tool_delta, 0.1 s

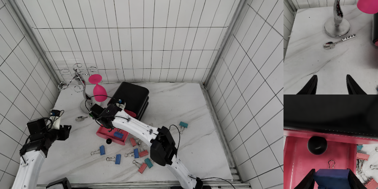R -114 749 443, 16 84 52, 96 -2 -27, 52. L -412 745 403, 6 66 75, 100 -1 -7, 51. Camera 901, 0 76 65, 100 0 0

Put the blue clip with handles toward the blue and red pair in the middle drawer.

R502497501500504501459 L500500500500500500501
